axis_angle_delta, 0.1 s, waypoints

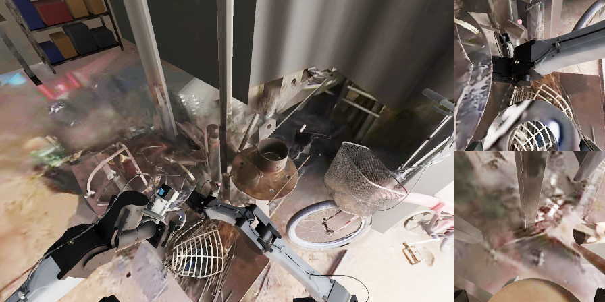R 455 34 686, 59 -22 -78, -32 -95 2, 91. L 213 146 1072, 55 -46 -69, -64 -77 0, 69. Camera -74 -1 1665, 67 -3 -74, -5 -100 0

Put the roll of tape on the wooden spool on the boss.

right position: 0.0 0.0 0.0; rotation: -0.06 0.68 -0.73 0.4; gripper: 9.2
left position: -0.1 0.1 0.0; rotation: 0.69 -0.73 -0.02 0.2; gripper: 5.7
